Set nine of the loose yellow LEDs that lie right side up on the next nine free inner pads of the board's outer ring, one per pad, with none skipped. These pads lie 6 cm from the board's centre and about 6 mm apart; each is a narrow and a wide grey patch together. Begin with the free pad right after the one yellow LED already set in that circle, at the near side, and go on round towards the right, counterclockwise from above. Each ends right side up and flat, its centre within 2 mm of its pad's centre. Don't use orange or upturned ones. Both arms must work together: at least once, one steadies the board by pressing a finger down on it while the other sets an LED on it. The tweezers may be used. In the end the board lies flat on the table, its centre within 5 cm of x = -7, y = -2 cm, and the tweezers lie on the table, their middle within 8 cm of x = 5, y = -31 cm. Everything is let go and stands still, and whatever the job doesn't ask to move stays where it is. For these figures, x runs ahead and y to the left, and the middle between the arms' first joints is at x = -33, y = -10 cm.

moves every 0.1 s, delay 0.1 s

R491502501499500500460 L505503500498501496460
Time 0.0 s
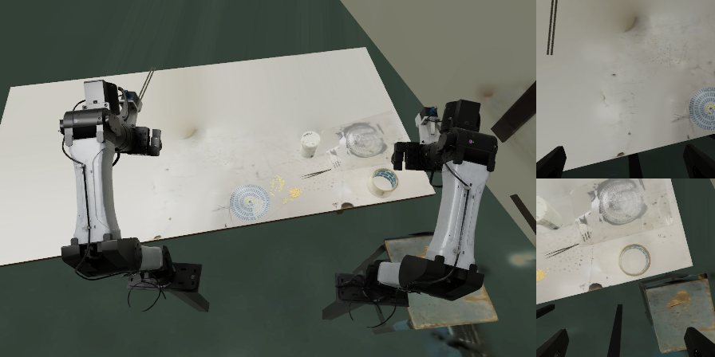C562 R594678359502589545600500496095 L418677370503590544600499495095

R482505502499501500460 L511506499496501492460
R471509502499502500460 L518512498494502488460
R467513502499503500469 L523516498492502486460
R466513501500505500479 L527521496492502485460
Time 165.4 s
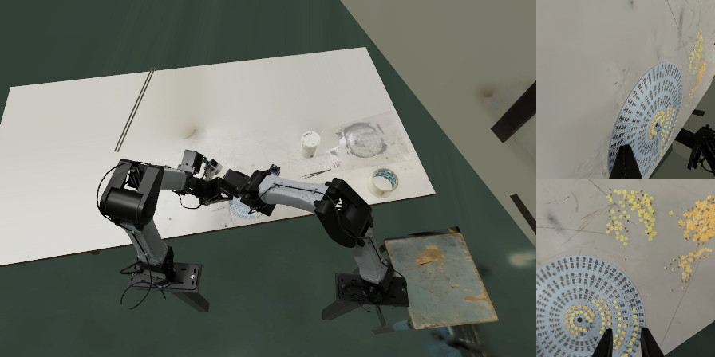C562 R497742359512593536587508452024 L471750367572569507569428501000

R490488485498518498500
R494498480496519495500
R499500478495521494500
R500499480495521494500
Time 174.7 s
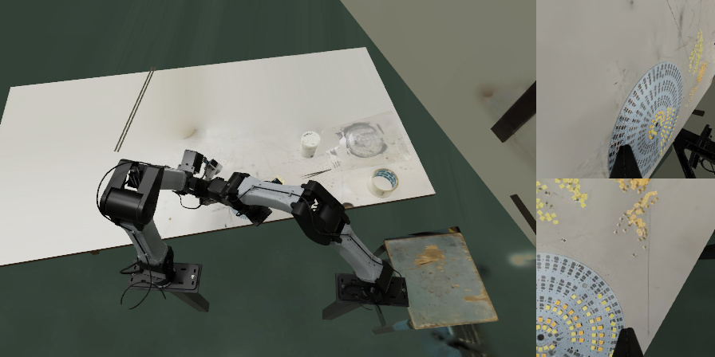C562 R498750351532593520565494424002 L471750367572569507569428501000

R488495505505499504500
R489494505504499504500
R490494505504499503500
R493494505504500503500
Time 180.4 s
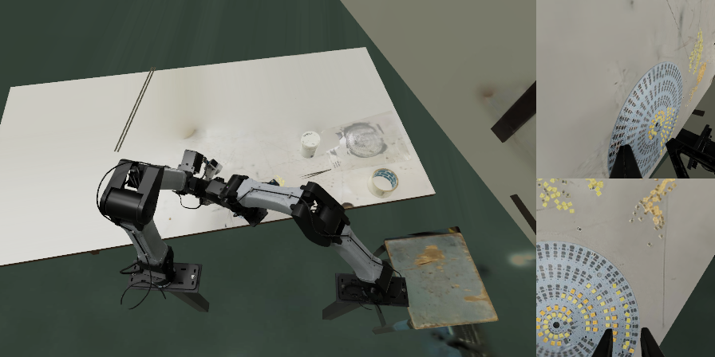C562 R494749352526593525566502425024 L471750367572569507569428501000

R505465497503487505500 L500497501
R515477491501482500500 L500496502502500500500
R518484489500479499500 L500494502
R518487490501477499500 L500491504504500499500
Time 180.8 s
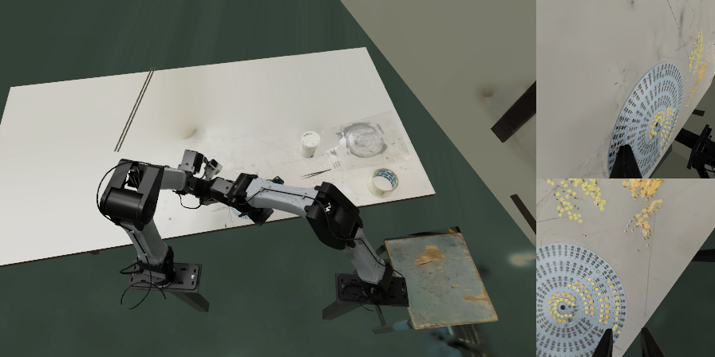C562 R500744348523594527574501433024 L471750367572569507569428501000

R517486491502476500500 L501488505505500499500
R512487494503476501500 L502481508508500498500
R509489497503476501500 L502475509510500498500
R501489502503482502500 L504468511512501496500
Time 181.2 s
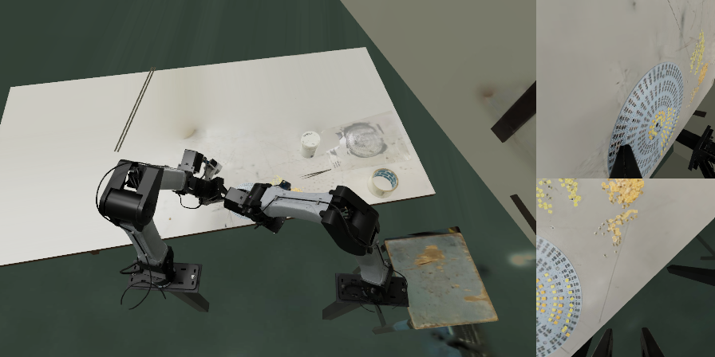C562 R508744343521593528587495450024 L470750367569572509572431501000

R496488506504489503500 L507461512514502493500
R491487508504493504500 L504458506510503492500
R493486507504496504500 L500459502505503492500
R495486506504497504500 L498462498502504492500
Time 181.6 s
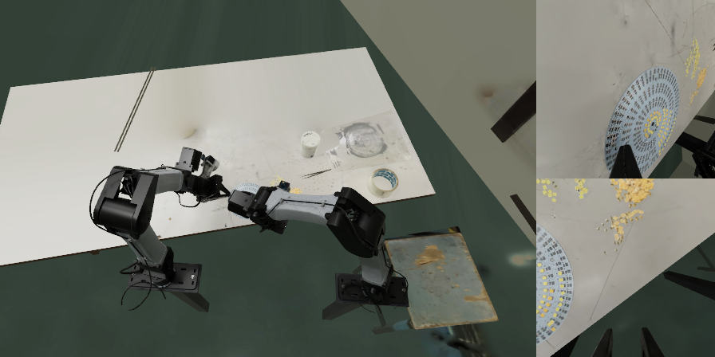C562 R508745343519594530590495458024 L468746367567573512574433500000

R495486506504498504500 L500465501502503492500
R496488505504498503500 L502467501503504491500
R498492504503499502500 L504468501503504491500
R499497502 L503468503504504491500
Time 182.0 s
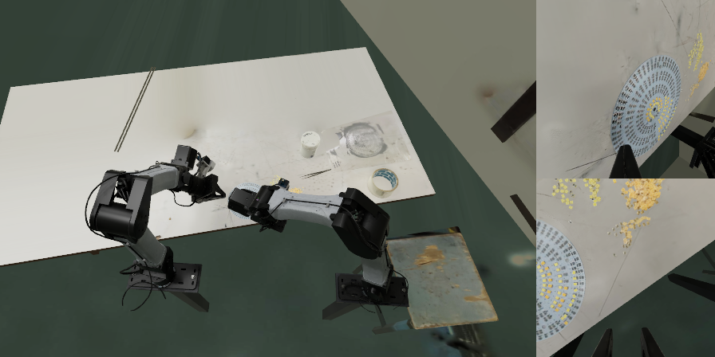C562 R507741344516593533591499459024 L464744365565576507576435505000

L504467503505504490500
L504468503505503490500
L504468504505503490500
L507468506506503489500
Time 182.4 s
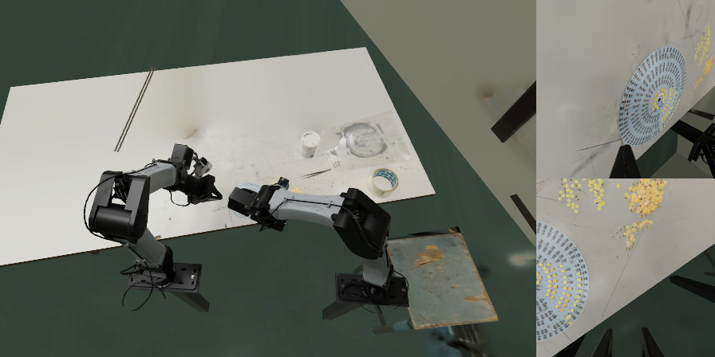C562 R507741345515593534591499460025 L462743363564577503576436508000

L509469509508503489500
L511470509508503488500
L512471510509503488500
L512470511509503488500
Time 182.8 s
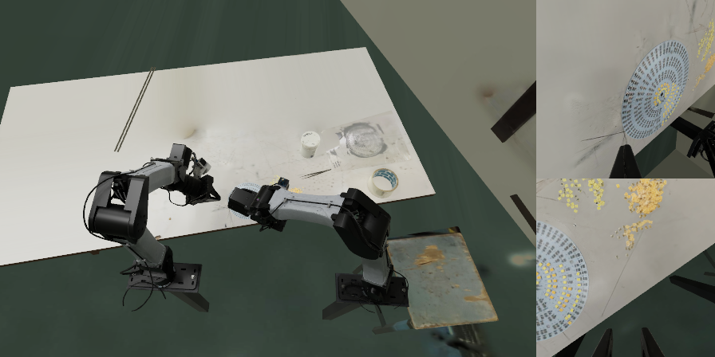C562 R507741345516593534591499460025 L461743362564577502577437508000

L513470512510503488500
L512473510508502489500
L511481506505502490500
L508489502502502492500
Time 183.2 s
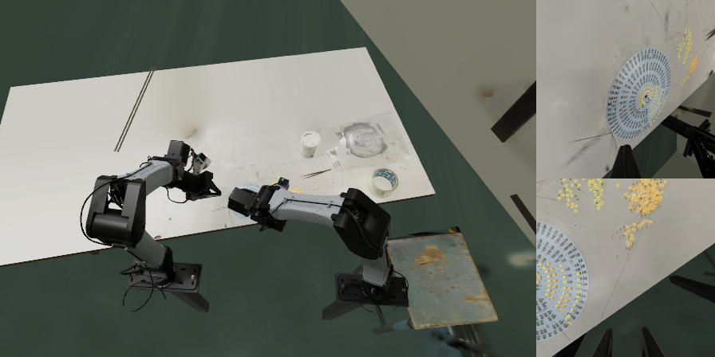C562 R507741345516593534591499460025 L463737365568573506573432502000

L506494501501501495500
L504497501501501497500
L502499501
hold
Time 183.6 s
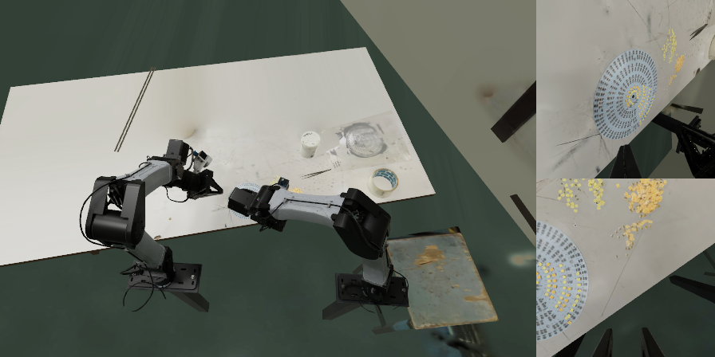C562 R507741345516593534591499460025 L464736365571570506570428501000

hold
hold
hold
hold
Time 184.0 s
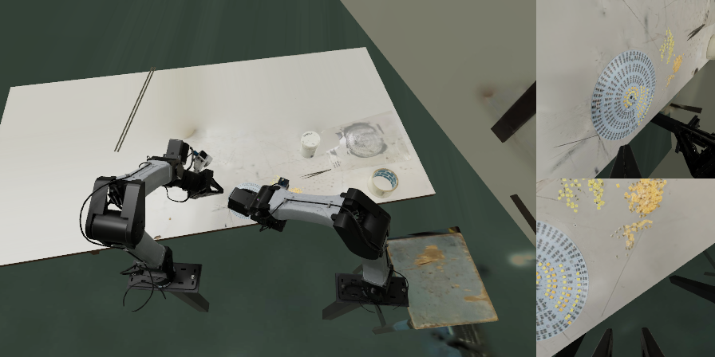C562 R507741345516593534591499460025 L464735365572569507570428501000

hold
hold
hold
hold
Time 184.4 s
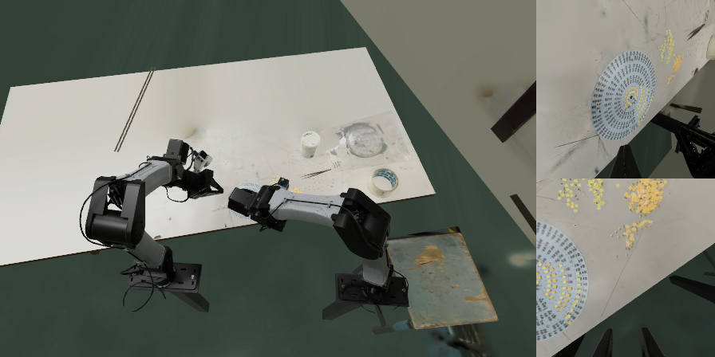C562 R507741345516593534591499460025 L464735365572569507570428500000

hold
hold
hold
hold
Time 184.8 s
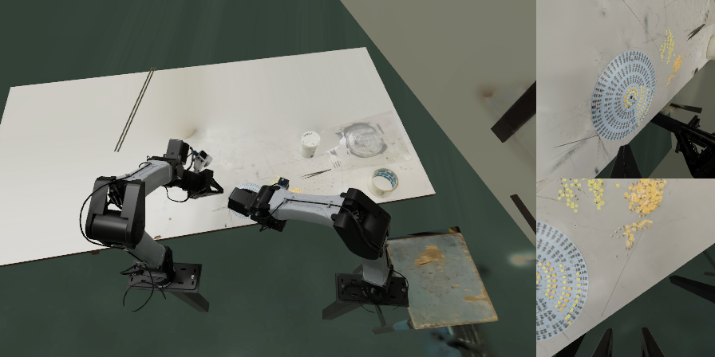C562 R507741345516593534591499460025 L464735365572569507570428500000

hold
hold
hold
hold
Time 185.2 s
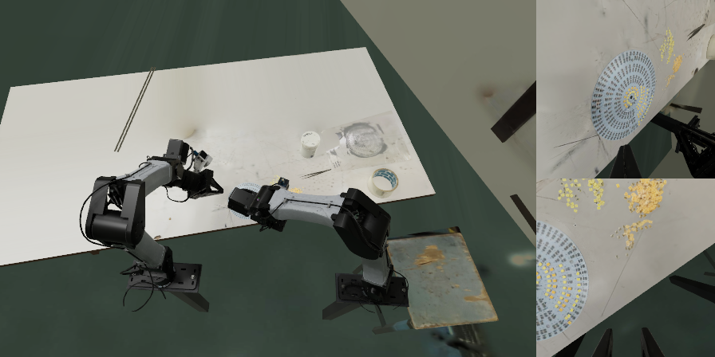C562 R507741345516593534591499460025 L464735365572569507570428500000

done
